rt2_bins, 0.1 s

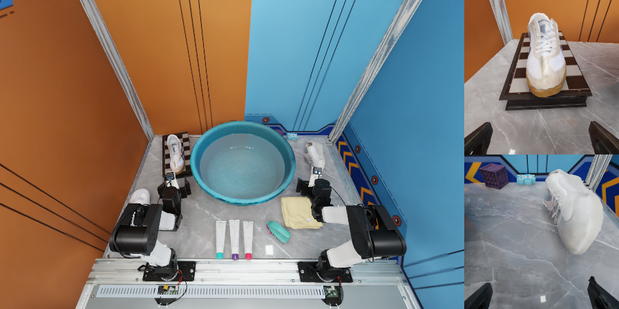R 382 -322 68, 89 -15 -44, -15 -99 3, 96. L 363 339 81, 93 22 -29, 21 -98 -4, 96. Camera -124 57 882, 64 1 -77, 1 -100 0

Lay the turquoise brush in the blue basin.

0 123 131 130 128 130 133 0 126 131 129 126 135 128 0
